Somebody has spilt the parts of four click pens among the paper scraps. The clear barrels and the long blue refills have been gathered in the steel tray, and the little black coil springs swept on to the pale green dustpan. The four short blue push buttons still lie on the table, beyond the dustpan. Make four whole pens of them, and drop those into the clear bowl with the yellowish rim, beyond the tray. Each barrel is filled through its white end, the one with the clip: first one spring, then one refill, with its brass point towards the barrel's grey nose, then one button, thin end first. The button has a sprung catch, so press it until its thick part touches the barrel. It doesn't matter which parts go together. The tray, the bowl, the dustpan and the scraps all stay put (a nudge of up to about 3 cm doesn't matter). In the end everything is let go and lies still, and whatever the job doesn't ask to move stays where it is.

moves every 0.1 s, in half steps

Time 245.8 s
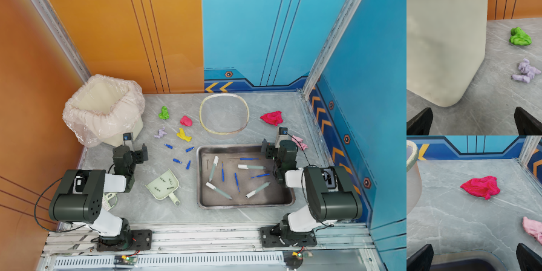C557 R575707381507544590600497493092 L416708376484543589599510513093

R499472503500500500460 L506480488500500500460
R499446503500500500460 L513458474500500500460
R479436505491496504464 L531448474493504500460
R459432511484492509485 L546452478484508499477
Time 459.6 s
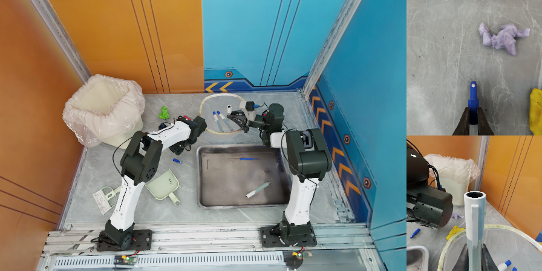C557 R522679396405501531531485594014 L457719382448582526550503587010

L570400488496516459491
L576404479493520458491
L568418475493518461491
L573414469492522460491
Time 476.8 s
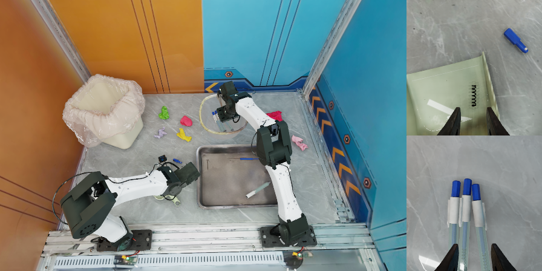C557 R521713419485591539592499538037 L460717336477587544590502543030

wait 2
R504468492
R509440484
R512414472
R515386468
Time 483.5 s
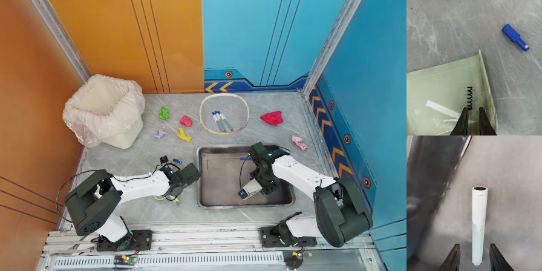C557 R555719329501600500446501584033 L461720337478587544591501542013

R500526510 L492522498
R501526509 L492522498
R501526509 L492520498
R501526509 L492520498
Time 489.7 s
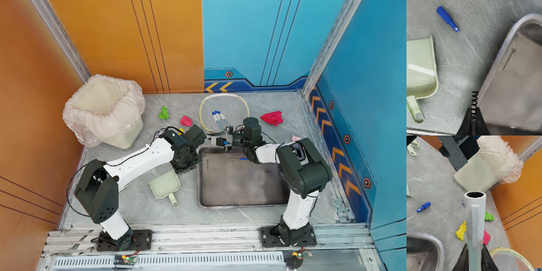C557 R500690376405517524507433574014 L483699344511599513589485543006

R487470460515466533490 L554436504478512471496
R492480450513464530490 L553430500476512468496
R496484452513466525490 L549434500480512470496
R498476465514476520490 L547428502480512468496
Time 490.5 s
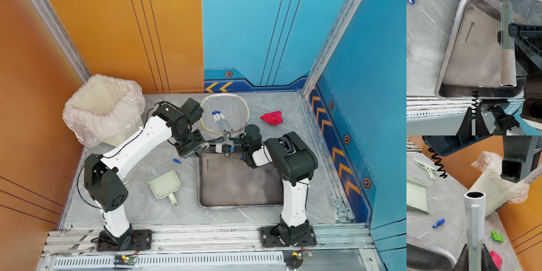C557 R498692369400504507503433575014 L494679347537593495584468543005

R501470497512498506490 L533436495484512470496
R502474499509498506490 L531442496488510472496
R500478500508498504490 L527458496491510480496
R500482500505500504490 L526466502494510480496
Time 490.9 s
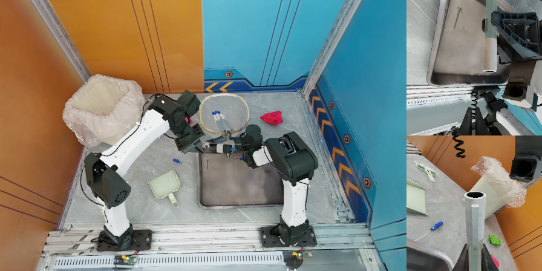C557 R498690368400501505503431573014 L496672347546588488582463544005

R498486501 L524472510494508480496
R498490501 L523474516495508479496
R498492501 L521476512498508482496
R498494501 L520484511500508486496
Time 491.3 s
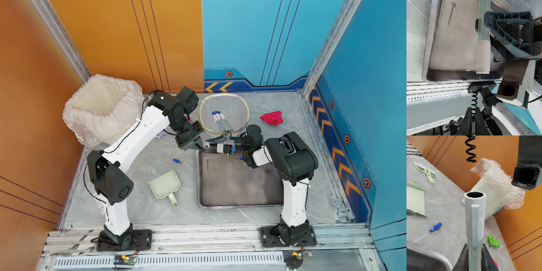C557 R498689368400500505503431572014 L497671349550585485580461545005

R498494501 L520490511502506489496
R499496503 L517496515503506491496
L518498519503506491496
L517496518505506489496
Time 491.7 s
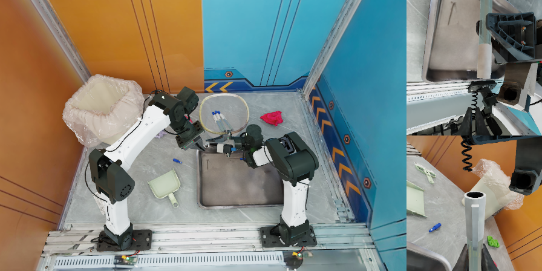C557 R498689368400500505503430572014 L497672349550585484580461545005

L517492515505506489496
L518486512506506488496
L518484512506504488496
L518486512506504488496
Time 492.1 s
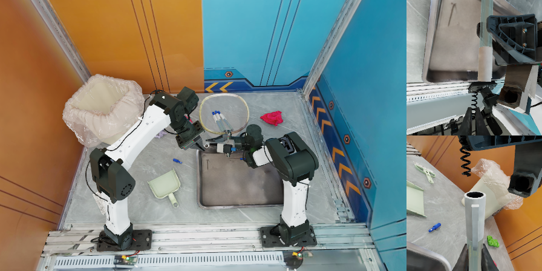C557 R498689368400500505504430572014 L497672350550585483580461545005

L518486512506504488496
L516486509506504491496
L512488506505504494496
L508492504
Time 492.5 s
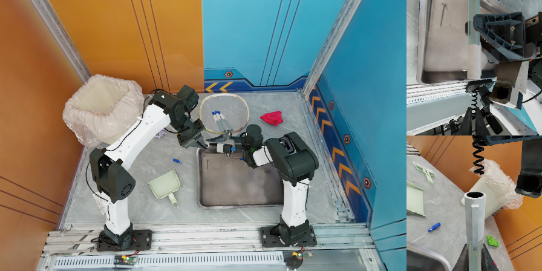C557 R498689368400500506504430572014 L499670351554583485579456542005

L504500502
hold
hold
hold
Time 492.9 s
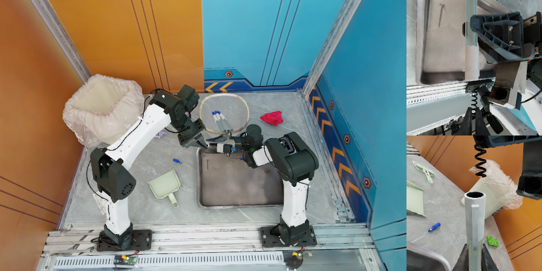C557 R498688368400500506504430572014 L499671351554583485579456542005

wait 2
L498504501
L498508504
L497514507
L497518507
L496518505
L495518503
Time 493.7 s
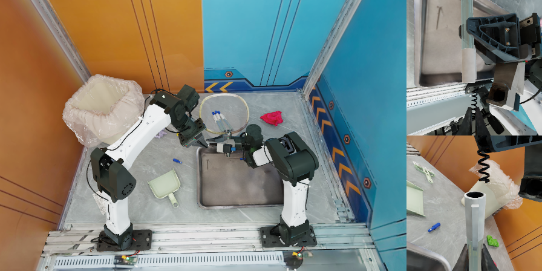C557 R498688368400500506504430572014 L500671352554583486579455541005

L494516502
L494516502
L493516500
L493514500
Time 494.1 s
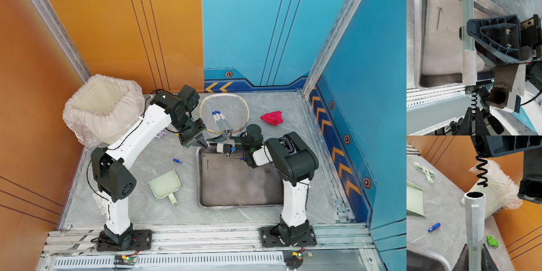C557 R498688368400500506504430572014 L500672352554583485579455541005

L493512500
L497506499
hold
hold
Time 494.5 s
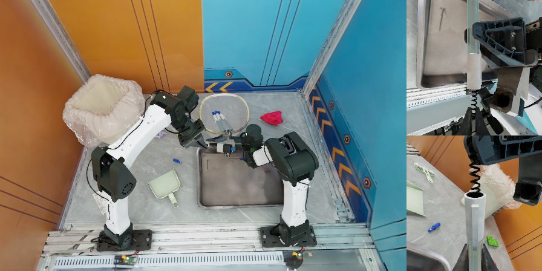C557 R498688368400500506504430572014 L499673352554583485580456542005

hold
hold
L499502498
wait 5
L498498504
L498500508
L500502510500498500496
L499506513
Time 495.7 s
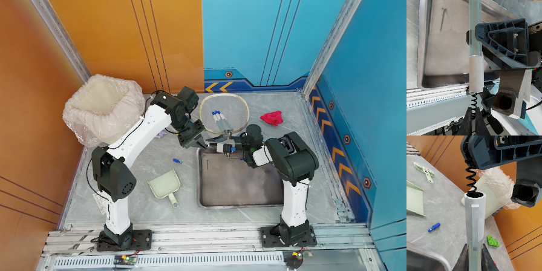C557 R498688368400500506504430572014 L499674352553583484580457542005

L500508514
L500510517
L501512519
L499514520
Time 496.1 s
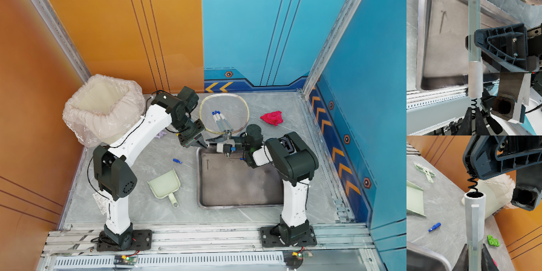C557 R498689368400501506504431572014 L499675354554583485579456543005

L500510514
L500504510
L499500506
L499500506
L499500506
L499500506
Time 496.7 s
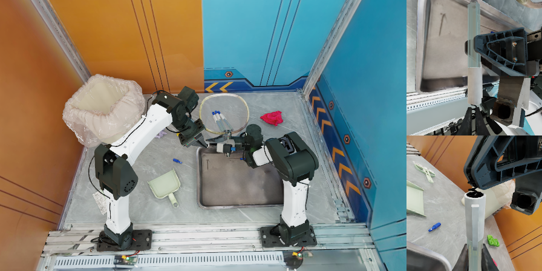C557 R498689368400501506504431572014 L499676355554583485579456543005

L498500504
L497500502
hold
hold
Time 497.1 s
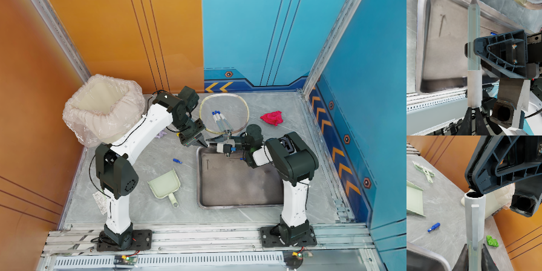C557 R498688368400500506504430571014 L499676355554583485579456543005

hold
hold
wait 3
L500498500500502500524
L500498500500502500524
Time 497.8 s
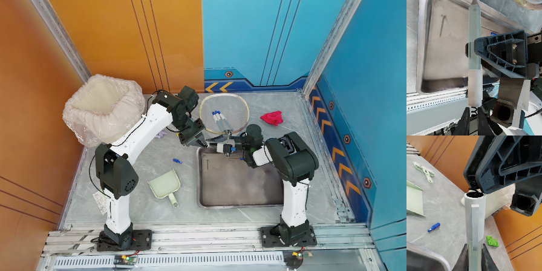C557 R498688368400500506504430571014 L499676355554583485579456542019

L500500500500500500518
hold
L500506500
L500506500
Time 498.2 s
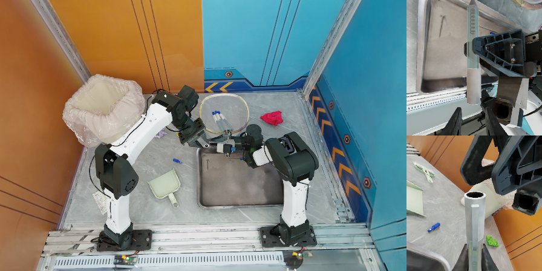C557 R498688368400500506504430571014 L499675356554583485579456542028

L500504500
L500504500
R520486518501506502490 L486480500
R538472537502512503490 L472456502
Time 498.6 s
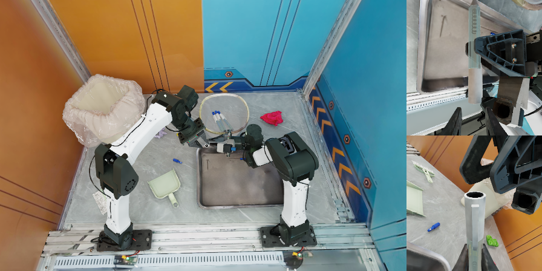C557 R499688369400500507505430572014 L498675356554583485579457543028

R537472536502512503490 L474456501
R544464540502514503490 L493470505511516498500
R549464539501514504490 L511494502517530496500
R539472532499512503490 L516500501515528497500
